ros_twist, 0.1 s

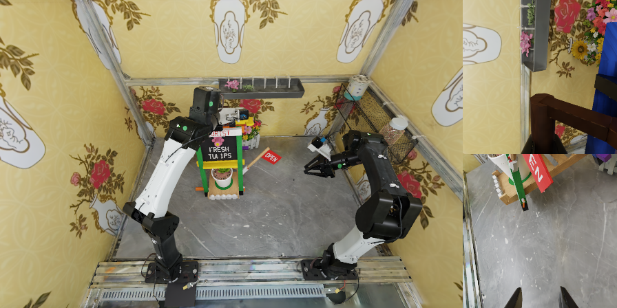R 304 -235 268, 14 78 -61, 87 -39 -29, 31. L 426 115 474, 92 -13 -38, -39 -4 -92, 16. Camera -140 64 889, 65 0 -76, -1 -100 -1

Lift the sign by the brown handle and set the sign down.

right_twist: {linear: {x: 0.000, y: 0.000, z: 0.000}, angular: {x: 0.00, y: 0.00, z: 0.00}}
right_gripper: {position: 0.032}
left_twist: {linear: {x: 0.003, y: -0.005, z: 0.005}, angular: {x: 0.00, y: 0.00, z: 0.00}}
left_gripper: {position: 0.000}
